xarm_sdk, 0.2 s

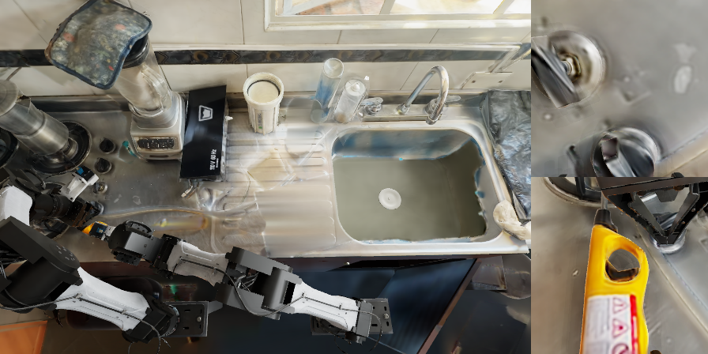R 207 383 38, 26 79 -56, 95 -32 -1, 39. L 297 491 31, 23 -14 -96, -50 -86 1, 57. Camera 67 -14 841, 37 -1 -93, -1 -100 0
right.set_servo_cartesian([207.5, 382.8, 38.2, -178.8, -56.2, 70.2])
right.set_gripper_position(354)
left.set_servo_cartesian([296.7, 491.4, 30.7, 179.4, -15.6, -30.0])
left.set_gripper_position(510)

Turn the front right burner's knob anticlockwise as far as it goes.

right.set_servo_cartesian([211.5, 381.0, 35.3, -180.0, -54.3, 71.2])
right.set_gripper_position(0)
left.set_servo_cartesian([301.8, 486.9, 22.4, 179.4, -16.6, -30.8])
left.set_gripper_position(522)
